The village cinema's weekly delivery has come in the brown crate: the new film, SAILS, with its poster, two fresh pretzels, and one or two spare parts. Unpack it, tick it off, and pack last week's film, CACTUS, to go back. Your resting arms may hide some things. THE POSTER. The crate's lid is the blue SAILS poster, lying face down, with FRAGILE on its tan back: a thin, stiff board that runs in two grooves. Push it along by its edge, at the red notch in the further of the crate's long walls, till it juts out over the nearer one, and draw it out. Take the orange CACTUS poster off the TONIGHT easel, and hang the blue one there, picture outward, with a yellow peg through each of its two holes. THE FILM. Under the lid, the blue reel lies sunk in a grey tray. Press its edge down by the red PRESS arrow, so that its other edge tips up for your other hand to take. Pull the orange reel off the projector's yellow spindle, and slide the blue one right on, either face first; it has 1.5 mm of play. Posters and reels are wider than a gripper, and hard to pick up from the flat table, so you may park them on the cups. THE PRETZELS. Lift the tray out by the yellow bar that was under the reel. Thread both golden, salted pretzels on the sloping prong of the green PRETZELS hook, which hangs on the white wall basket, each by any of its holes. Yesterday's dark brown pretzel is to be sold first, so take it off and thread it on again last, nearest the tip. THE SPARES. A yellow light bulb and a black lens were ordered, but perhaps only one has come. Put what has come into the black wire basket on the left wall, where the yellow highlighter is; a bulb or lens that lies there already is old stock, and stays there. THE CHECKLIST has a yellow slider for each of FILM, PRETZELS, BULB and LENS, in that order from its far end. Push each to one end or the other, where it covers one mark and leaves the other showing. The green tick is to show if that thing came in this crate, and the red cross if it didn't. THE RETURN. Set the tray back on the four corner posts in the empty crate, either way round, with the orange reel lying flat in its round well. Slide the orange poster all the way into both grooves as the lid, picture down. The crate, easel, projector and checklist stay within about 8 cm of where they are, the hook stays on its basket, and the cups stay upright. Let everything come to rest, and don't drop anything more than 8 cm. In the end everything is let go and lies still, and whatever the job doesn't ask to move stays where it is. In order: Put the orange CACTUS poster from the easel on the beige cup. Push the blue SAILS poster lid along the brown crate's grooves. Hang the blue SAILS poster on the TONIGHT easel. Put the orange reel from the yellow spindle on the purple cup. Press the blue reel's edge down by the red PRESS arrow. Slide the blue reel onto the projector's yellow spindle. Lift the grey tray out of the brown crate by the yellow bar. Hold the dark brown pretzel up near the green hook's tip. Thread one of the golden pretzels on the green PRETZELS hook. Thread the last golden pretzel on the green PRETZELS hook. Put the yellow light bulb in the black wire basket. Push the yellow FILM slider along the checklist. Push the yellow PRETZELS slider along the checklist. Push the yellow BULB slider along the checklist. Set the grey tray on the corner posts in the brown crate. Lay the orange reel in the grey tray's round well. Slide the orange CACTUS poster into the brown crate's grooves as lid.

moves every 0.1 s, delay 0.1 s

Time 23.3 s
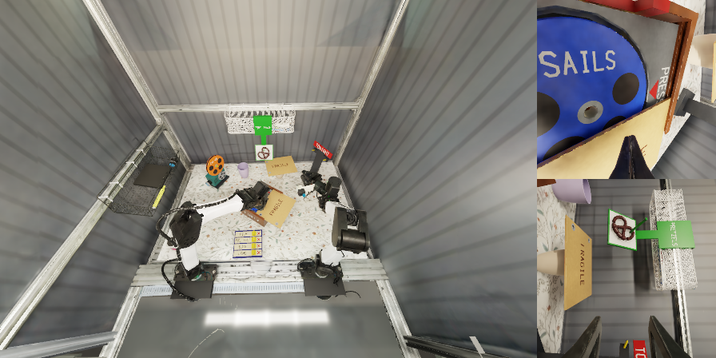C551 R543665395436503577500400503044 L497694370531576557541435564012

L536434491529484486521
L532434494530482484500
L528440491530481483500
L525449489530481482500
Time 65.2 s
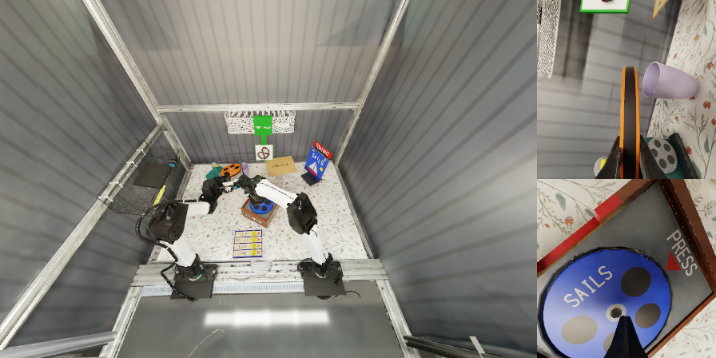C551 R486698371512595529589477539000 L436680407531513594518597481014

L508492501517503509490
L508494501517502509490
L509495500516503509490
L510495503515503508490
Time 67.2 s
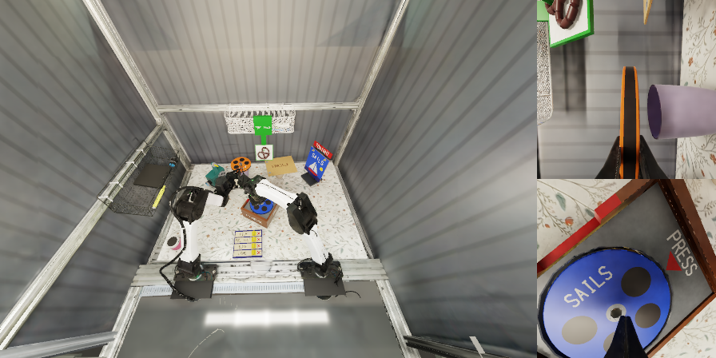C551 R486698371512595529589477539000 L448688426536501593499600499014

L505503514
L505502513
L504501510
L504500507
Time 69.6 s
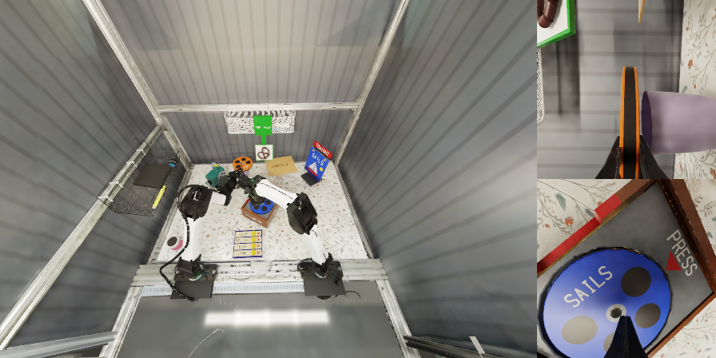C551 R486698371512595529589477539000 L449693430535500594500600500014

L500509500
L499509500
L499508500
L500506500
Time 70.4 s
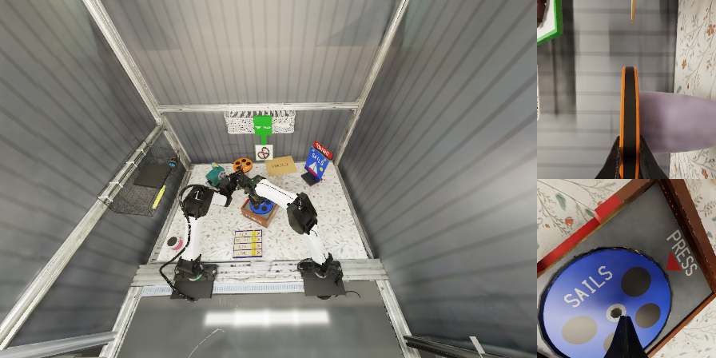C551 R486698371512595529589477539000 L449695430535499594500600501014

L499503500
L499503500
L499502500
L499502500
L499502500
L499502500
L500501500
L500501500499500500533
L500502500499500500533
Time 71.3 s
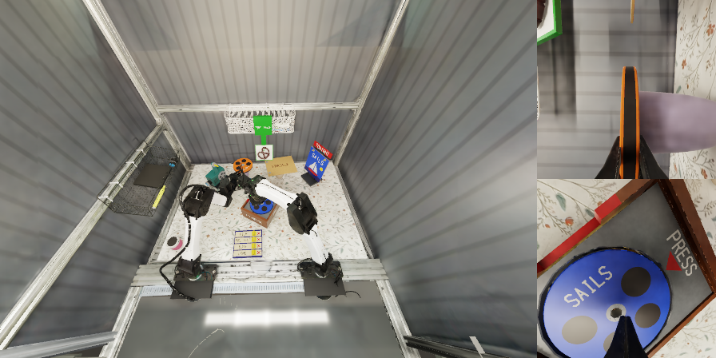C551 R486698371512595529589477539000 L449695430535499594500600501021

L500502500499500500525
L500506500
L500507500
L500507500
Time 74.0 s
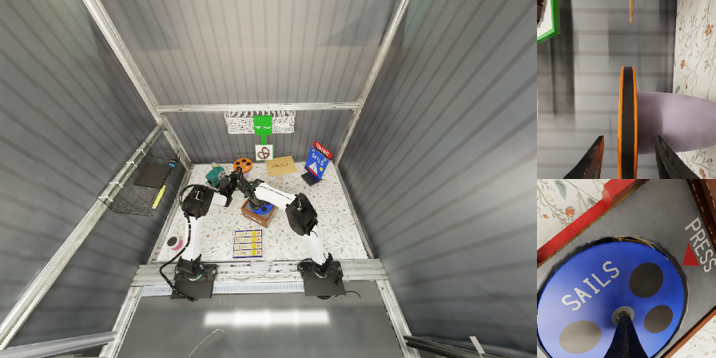C551 R486701368513595528589477540000 L449696430535499594500600501046

R495487509496486504500
R499493514495481505500
R505497515493477504500 L497499492499500500500
R506497515493474505500 L494499484498500501500
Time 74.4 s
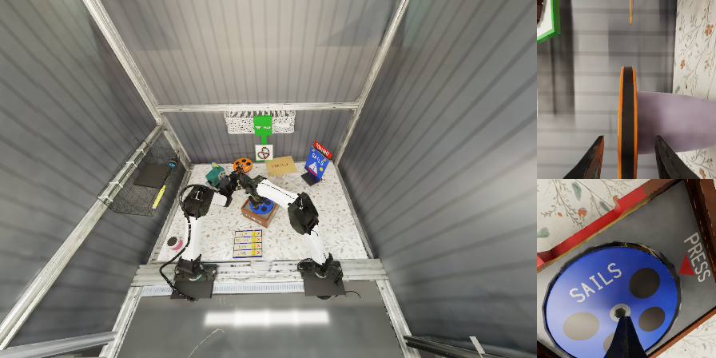C551 R486699371505597525583482553000 L449697429535500594500600500046

R505497512492471505500 L491496478497500501500
R504497510492470505500 L491484477498499501500
R503497513493473506500 L491486474496500502500
R503496516493475506500 L490489472494500503500
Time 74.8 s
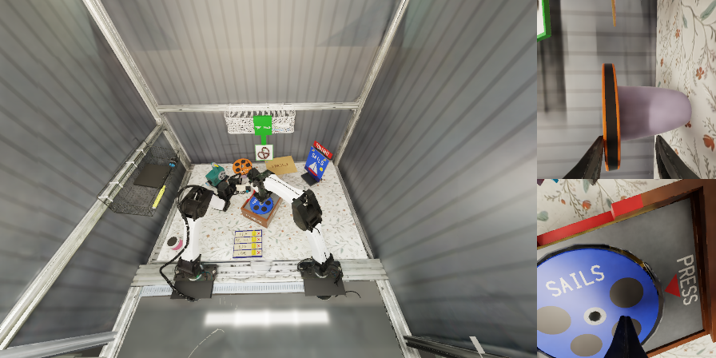C551 R490698376496598517568490572000 L447701420535508593498600492046

R502499514493477505500 L491486467492501504500
R502506511492479503500 L493483463490502505500
R501516506490480501500 L495479461489503505500
R500521500490485500500 L496475461491503505485
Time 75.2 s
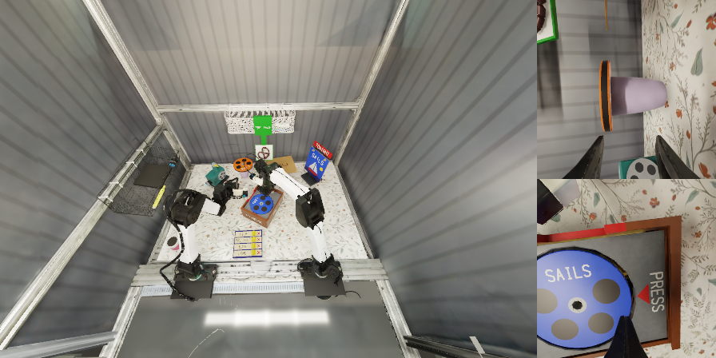C551 R492693382487598515554494584000 L444697408535519592495598481046

R499520497492490499500 L497477461491504505485
R498516495494494499500 L497481460491504505491
R497515497495496499500 L499488470492504505500
R497515497495498499500 L501488469493503505500
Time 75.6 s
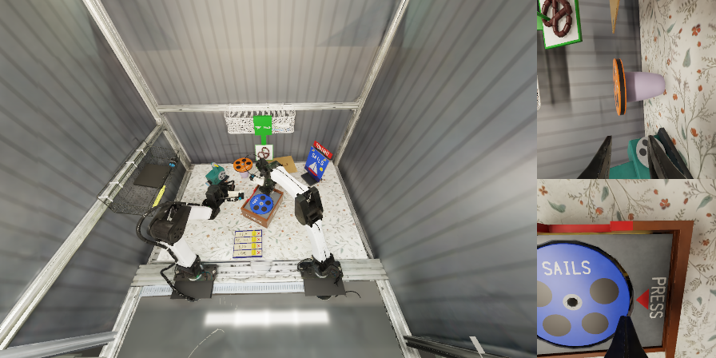C551 R493694382486598512548497587000 L441688397535525590493597476031

R498515497495498499500 L502487466493503504500
R498514498495499499500 L502482460493502504500
R499509499497499499500 L500482469495501504500
R497505502500500501500 L506486469496500504500
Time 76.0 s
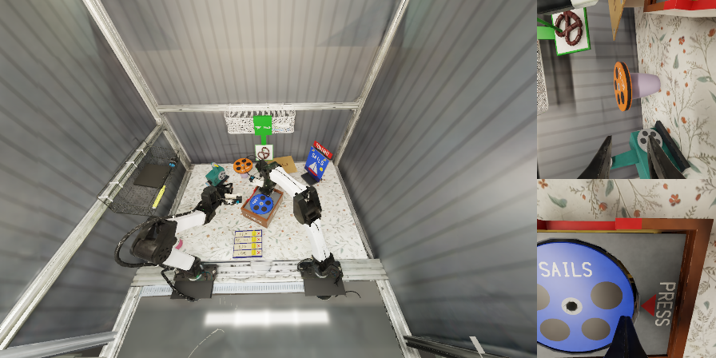C551 R492698381487599507547500588000 L441680387536528589491596473031

R496503505 L511496465494499504500
R496503506503500502500 L511502470494499504500
R498506505 L516501474496499502500
R499509503501500501500 L521503478498499501500
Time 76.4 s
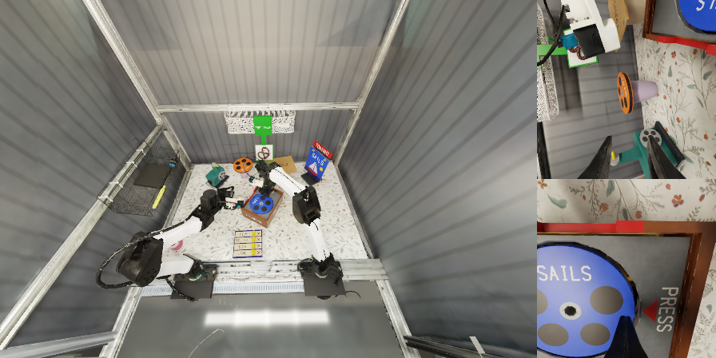C551 R491699382486599508547500588000 L446678378537532587488595471031

R501509500 L518506483
R501509499 L519506482498500501500
R502511499499501499500 L521504482498500501500
R503511499 L520504483498501501500
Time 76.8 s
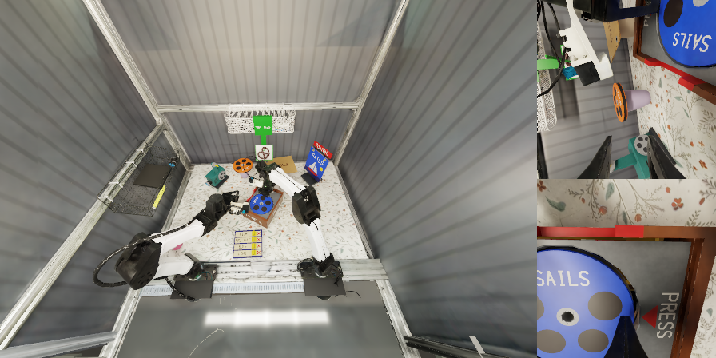C551 R491700382486599507546500589000 L455681372539535585485594469031

R503511499 L524507481497502501500
R503513499 L523511480497502501500
R504513499 L521511482497502502500
R503511500 L522515482496501502500
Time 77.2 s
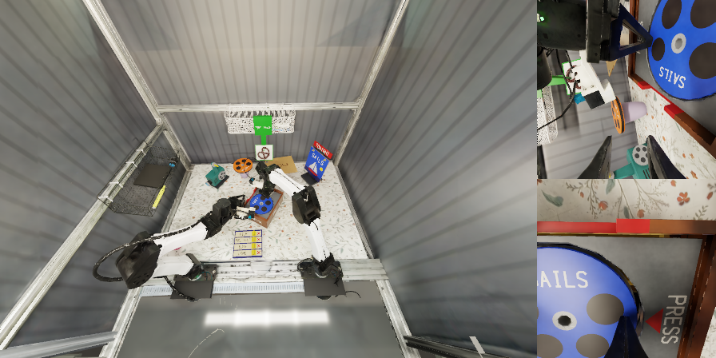C551 R492702382486599507546501589000 L465683365544537582483593468031

R502511501 L518515485496499503500
R502511500 L519514485496499503500
R502510499 L511508491497498502500
R502509499 L508505494498497501500
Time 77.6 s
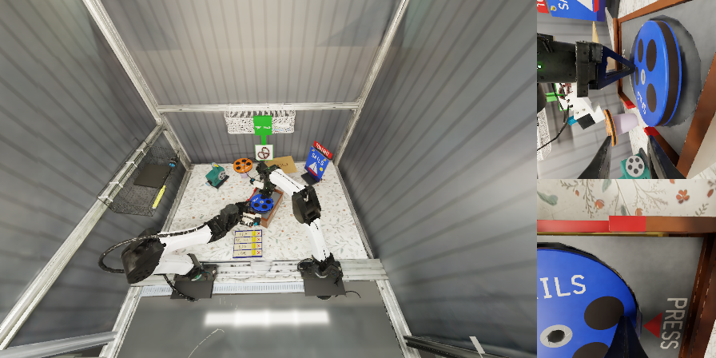C551 R492704382486599507547500588000 L471688359545541579479591464031

R502509499 L508502496498497500500
R502509498 L510502495
R502509498 L510500496499499501500
R502509498 L509497497
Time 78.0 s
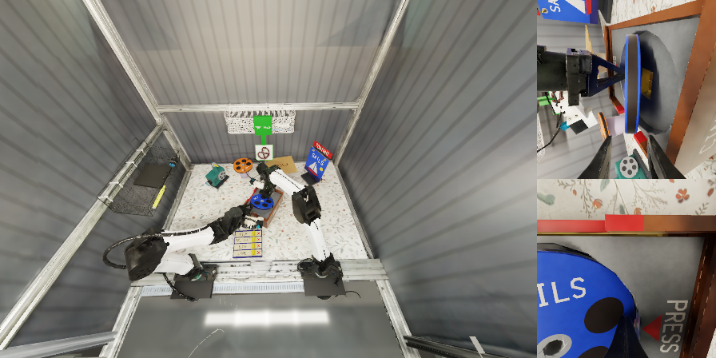C551 R492704383486599508547500588000 L473691357543544579479590462031

R502509498 L509496498500499500500
R502509498 L510496499
R502510498 L510496499499499500500
R503510498 L509495499
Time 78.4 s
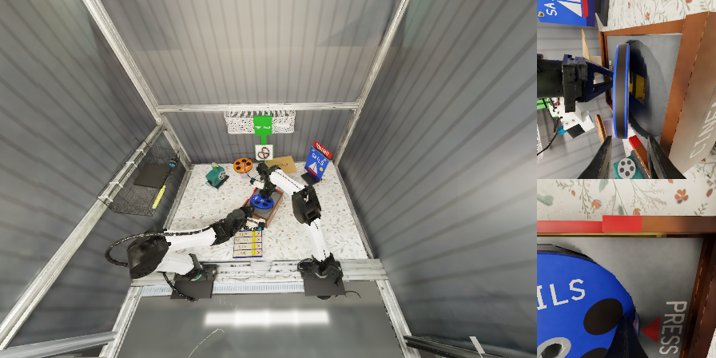C551 R492704383486599508547500588000 L475693355543545578478589461031

R503510497 L507493501
R503510497 L505493502
R503509497 L504493503
R503509496 L504493503
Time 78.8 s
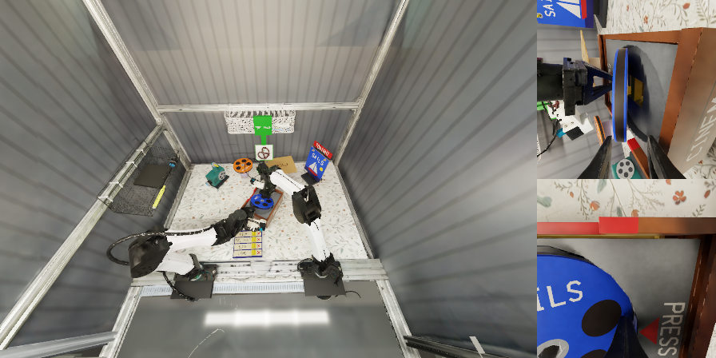C551 R492705383485598509548499588000 L476693355543546578478589460031

R503509495498500498500 L504493503
R503509495497500498500 L504493502
R503508495497500498500 L503494502
R502508495497500498500 L502497501
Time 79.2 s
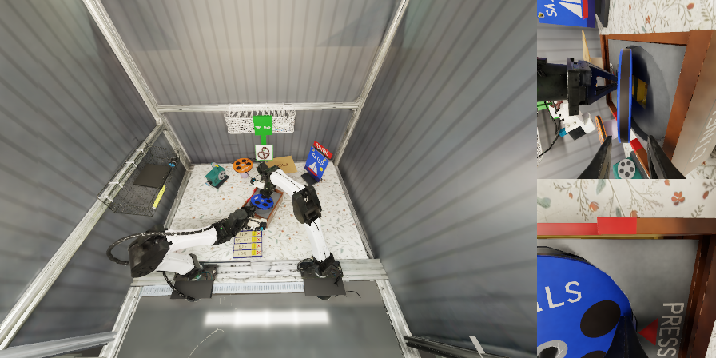C551 R492705384485598509548499588000 L476691355543545579479589461031

R503508495497500498500
R503508495497500498500
R502508495497500498500
R502508495497500498500
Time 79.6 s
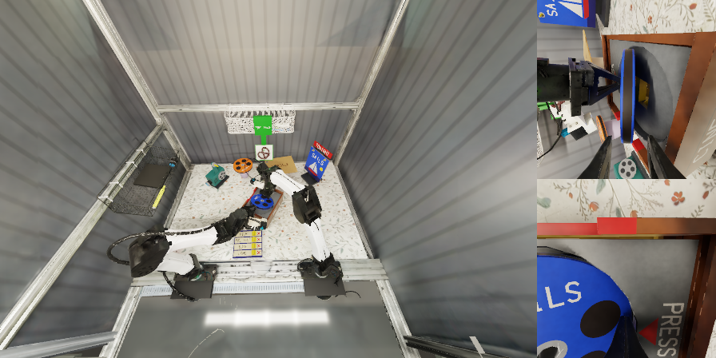C551 R492705384485598509548499588000 L476691355542545579478589460031

R503508495497500498500
R503508495497500498500 L501503502
R503508495497500498500 L502506504499501501500
R503508495497500498500 L502505503
R502508495497500498500 L502500503
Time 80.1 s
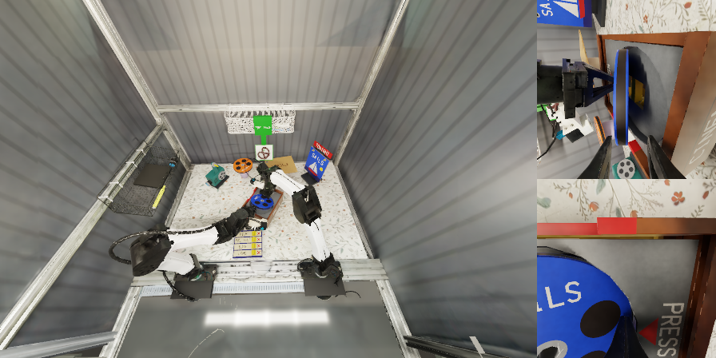C551 R492705384485598509548499588000 L477693356541547578477588459031

R503508495497500498500 L504498505
R503508495497500498500 L506500509
R502508495497500498500 L507502512
R502508495497500498500 L507501514
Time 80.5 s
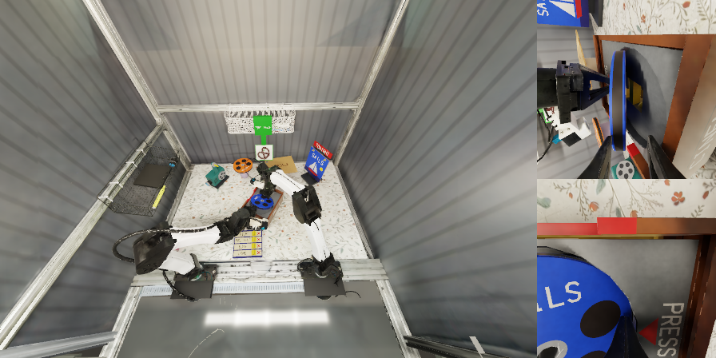C551 R492705384485598509548499588000 L478694357541548578476588458031

R502508495497500498500 L505498511
R502508495497500498500 L507499514
R502508495497500498500 L507501516
R502508495497500498500 L508502517
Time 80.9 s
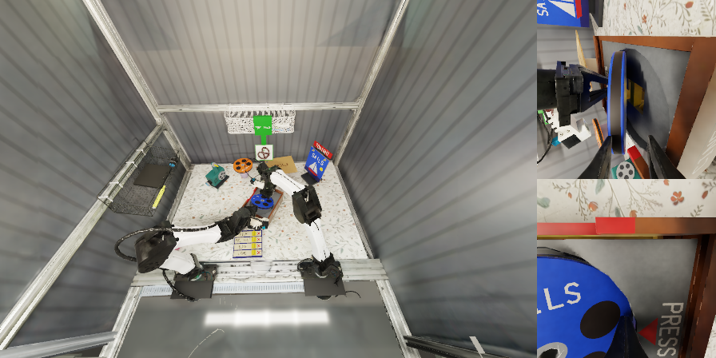C551 R492705384485598509548499588000 L478694357541547578476588459031

R502508495497500498500 L510502519
R502508495497500498500 L511501522502501497500
R502508494497500498500 L512501524502501497500
R502508494497500498500 L511503523501501497500
R501508494497500498500 L500500500500500500500
R501507494497500498500 L500500500
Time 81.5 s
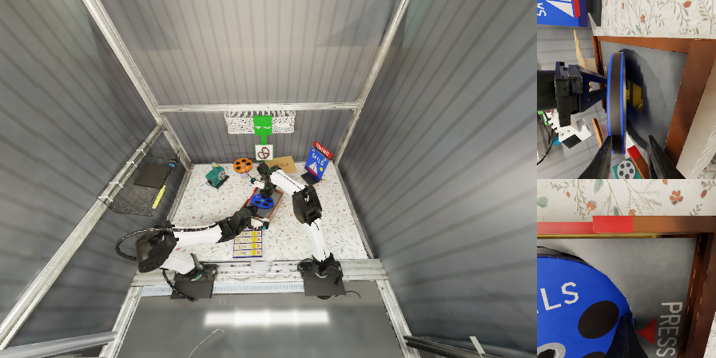C551 R493705384485598510548498588000 L479694357540548578475588459031

R501507494497500498500 L498502499
R501507494497499498500
R501507494497499498500
R500507494497500498500 L498498498
R500507495497500498500 L497494496500501498500
R500506495497500499500 L497490498498501497500
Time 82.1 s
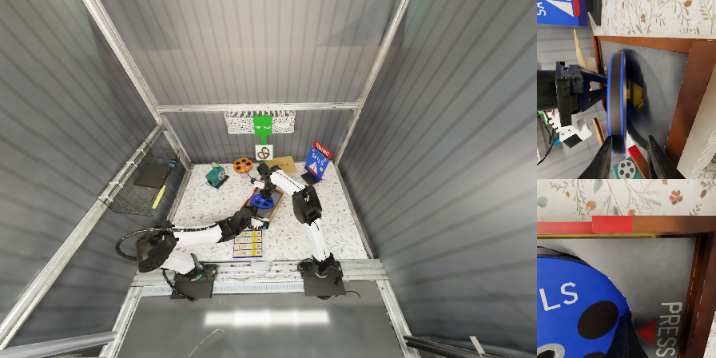C551 R492705384485598510548498588000 L478694357539549578475587458031

R500506495 L497486500496501495500
R500506495497499498500 L498487501497501495500
R500506495 L499489501498501496500
R500506495 L501496503499501498500
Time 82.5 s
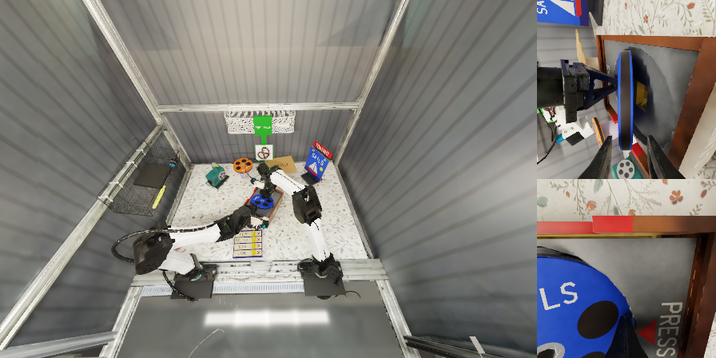C551 R492705384485598510548498588000 L478692357540549577477587457031

R500506495 L502499506
R500506495 L504500510
R500506495 L505505512
R500506495 L504503509
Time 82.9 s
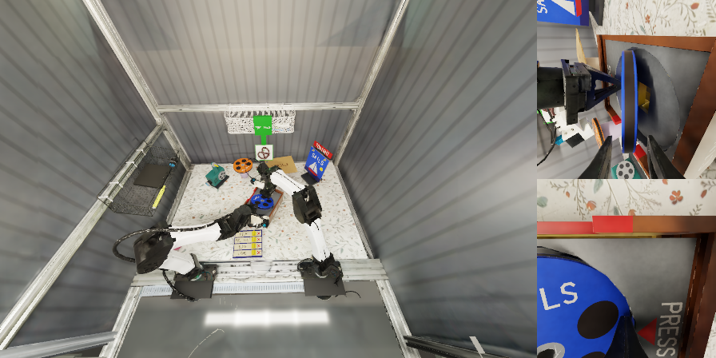C551 R492705384485598510548498588000 L479693359539551577476586455031

R500506495 L505500508501502497500
R500506495 L506497509502502496500
R500506495 L507497510502502496500
R500506495 L507498510502502497500
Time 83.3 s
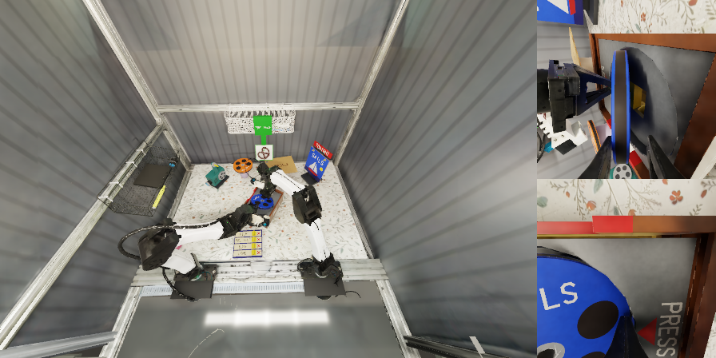C551 R492705384485598510548498588000 L479695360539552576476586454031

R500506495 L507497510502502497500
R500506495 L506498510502502497500
R500506495 L505497508502502498500
R500506495 L503496506502502498500
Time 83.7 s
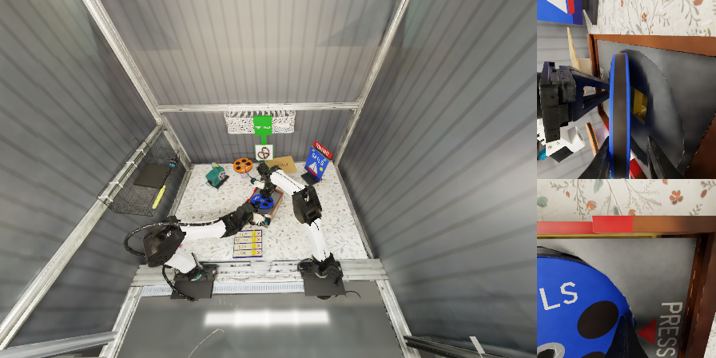C551 R492705384485598510548498588000 L480697362539552576477586454031

R500506495 L503494504503502498500
R500506495 L502494504503502498500
R500506495 L502495504502502498500
R500506495 L502496504502502498500
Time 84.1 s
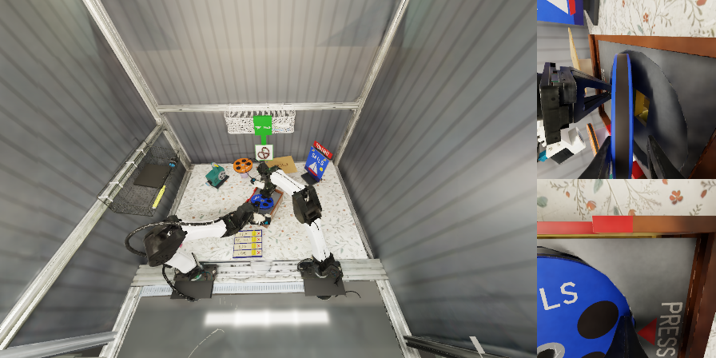C551 R492705384485598510548498588000 L481696362540551576477586455031

R500506495 L501497503
R500506495 L501498501
R500506495
R500506495
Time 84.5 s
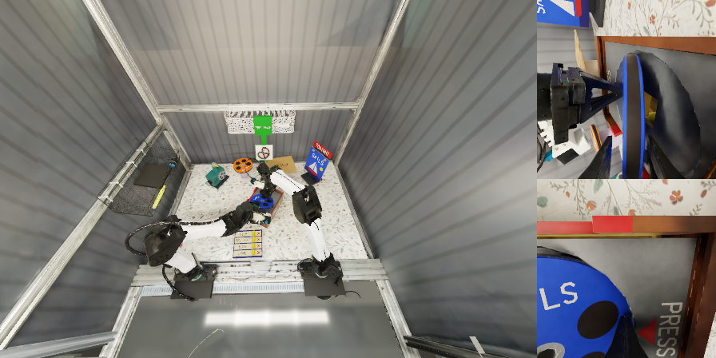C551 R492705384485598510548498588000 L482694363542549576478587456031

R500506495 L499502499
R500506495 L498503499
R500506495 L498503499
R500506495 L498503499
R500506495 L498503499
R500506495 L498503499
R500506495 L498503499
R500507495 L499502499
R500506495
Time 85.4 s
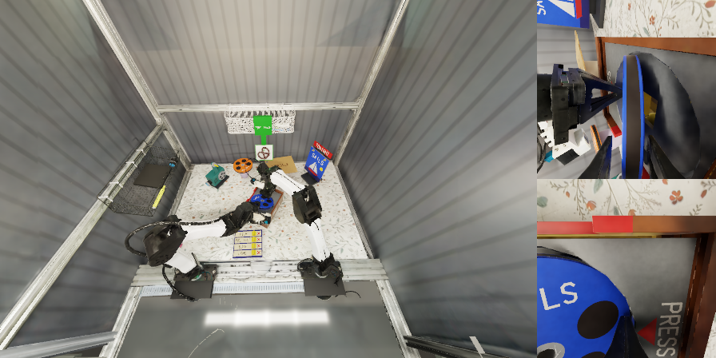C551 R492705384485598510548498588000 L481695363542549576478587456031

R500506495
R500506495
R500506495 L500501500500499500469
R500506495 L500501500500499500469
R500506495 L500500500500500500488
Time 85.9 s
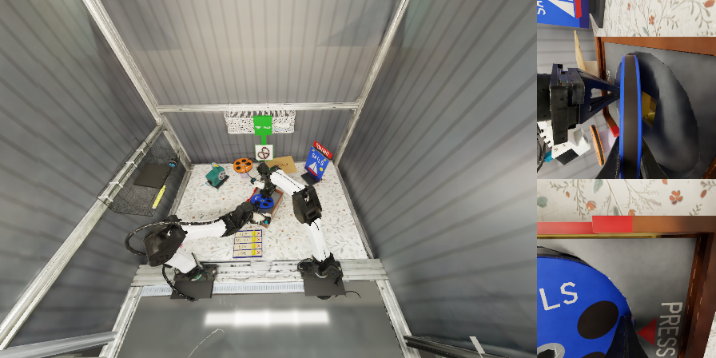C551 R492705384485598510548498588000 L481695363542549576478587457014

R500506495497500499500 L500501499499500500488
R500506495497500499500 L500501499499500500488
R501493497500500500500
R502479499503500502500
R504467495503499504500
R506455492504499506500
R513444487503499507530
R518433485504499508530
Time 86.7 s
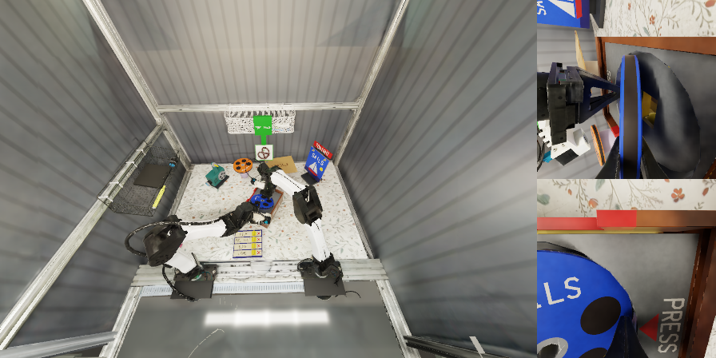C551 R494703381485599508547500588010 L481695363542549576478587457014

R517431488505499509519
R519430490506499509500 L495501495498499502490
R521431492507500510500 L490501490496498504490
R521434493508500509500 L487501488495498505490
